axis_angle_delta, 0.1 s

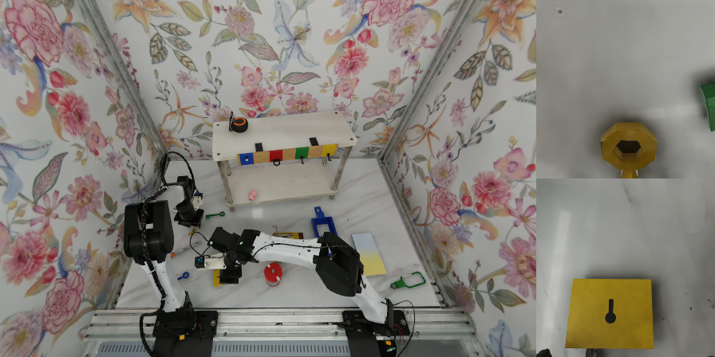R 154 194 59, -3 43 -90, 99 13 3, 79. L 350 350 16, -1 2 -100, -15 -99 -1, 39. Camera -110 31 878, 64 1 -77, 0 -100 -1

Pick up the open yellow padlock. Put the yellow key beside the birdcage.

right position: -0.6 -0.1 -2.7; rotation: -0.81 0.45 0.38 2.4; gripper: 8.0
left position: -0.5 0.0 -0.5; rotation: 0.42 0.78 0.47 1.6; gripper: 4.0
